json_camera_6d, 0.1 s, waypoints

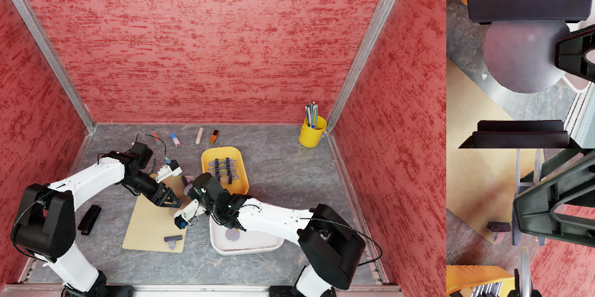R -99 143 839, -53 -10 84, -55 -72 -43, 7. L -166 177 842, 68 57 47, 52 8 -85, 58. Camera 888, 0 -63 -77
{"right": {"position": [-0.099, 0.143, 0.839], "rotation": [-0.646, 0.689, -0.329, -0.547, -0.718, -0.430], "gripper": 0.007}, "left": {"position": [-0.166, 0.177, 0.842], "rotation": [0.516, -0.821, 0.243, 0.521, 0.076, -0.850], "gripper": 0.058}}

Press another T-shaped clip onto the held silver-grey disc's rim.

{"right": {"position": [-0.102, 0.141, 0.836], "rotation": [-0.651, 0.684, -0.330, -0.536, -0.722, -0.438], "gripper": 0.000}, "left": {"position": [-0.162, 0.171, 0.836], "rotation": [0.519, -0.823, 0.230, 0.501, 0.075, -0.862], "gripper": 0.017}}
